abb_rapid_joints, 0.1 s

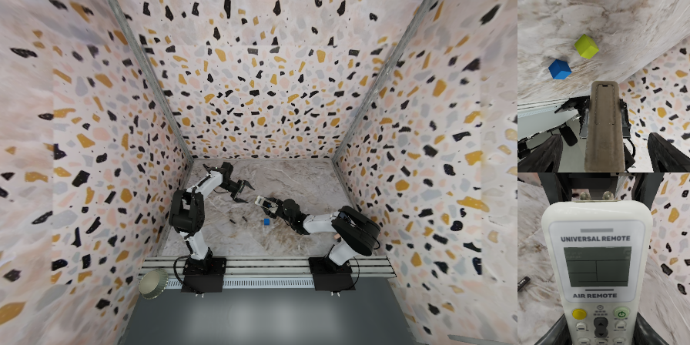R joints 47 92 29 46 -3 -31, 284 12 133, 62 74 -28, 75 -45 48, 48. L joints -13 104 79 -58 53 -63, 309 93 170, -11 -80 -60, 75 -46 47, 75. Camera -139 49 877, 66 -1 -75, -1 -100 0
T_ROB_R: MoveAbsJ [46.5,92.4,29.3,46.1,-3.4,-30.7], vmax, fine, tool0;
T_ROB_R: g_MoveTo 48.2;
T_ROB_L: MoveAbsJ [-13.0,103.6,78.6,-58.3,53.4,-62.8], vmax, fine, tool0;
T_ROB_L: g_MoveTo 74.8;

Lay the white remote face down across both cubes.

T_ROB_R: g_MoveTo 5.1;
T_ROB_L: MoveAbsJ [-16.1,100.7,75.4,-53.5,52.8,-67.9], vmax, fine, tool0;
T_ROB_L: g_MoveTo 73.4;
